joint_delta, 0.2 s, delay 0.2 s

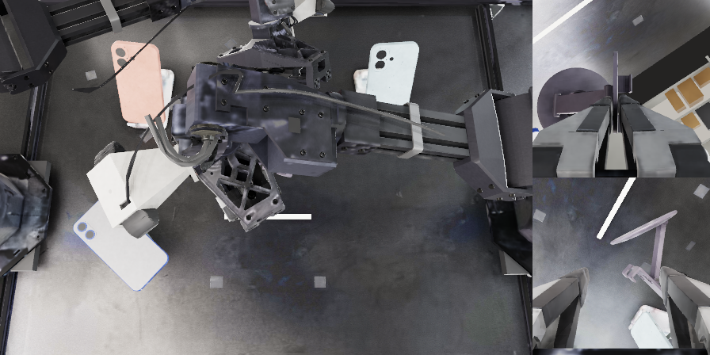R joints 0 35 -58 -2 113 -31, -5 38 264, 2 -1 -100, 85 52 1, 50. L joints 28 33 -25 -42 94 -30, 99 -20 179, -67 -15 -72, -32 -82 47, 3. Camera -160 -7 805, 28 1 -96, 0 -100 -1

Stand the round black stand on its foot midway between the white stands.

R617488594333330565501 L527421595543398693497
